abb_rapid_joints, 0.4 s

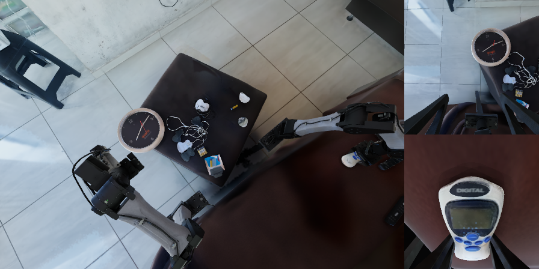R joints -146 115 82 -52 5 -47, -330 -518 32, -11 2 -99, -98 17 11, 55. L joints 13 78 98 -84 6 10, 278 360 297, 44 2 -90, 2 -100 -1, 92. Camera 61 166 963, 20 -16 -97, -63 -78 0
T_ROB_R: MoveAbsJ [-146.3,114.6,82.1,-52.0,5.0,-47.0], vmax, fine, tool0;
T_ROB_R: g_MoveTo 55.2;
T_ROB_L: MoveAbsJ [13.1,77.6,97.8,-83.7,5.7,10.5], vmax, fine, tool0;
T_ROB_L: g_MoveTo 91.9;

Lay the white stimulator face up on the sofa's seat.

T_ROB_R: MoveAbsJ [-146.2,114.6,82.5,-52.3,4.7,-46.9], vmax, fine, tool0;
T_ROB_R: g_MoveTo 44.6;
T_ROB_L: g_MoveTo 92.0;
